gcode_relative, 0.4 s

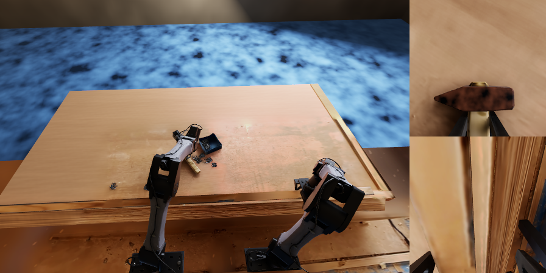R 234 -429 15, -5 3 -100, -100 0 5, 88. L 523 151 14, 43 34 -84, 57 -82 -4, 22. Camera -68 36 888, 62 -2 -78, -4 -100 -1

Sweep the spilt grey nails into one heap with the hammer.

T1 G91 G1 X0.0 Y0.0 Z0.0 A0.0 B0.0 C0.0 S88.4
T2 G91 G1 X-4.1 Y48.1 Z43.1 A0.4 B-3.2 C-10.9 S8.4
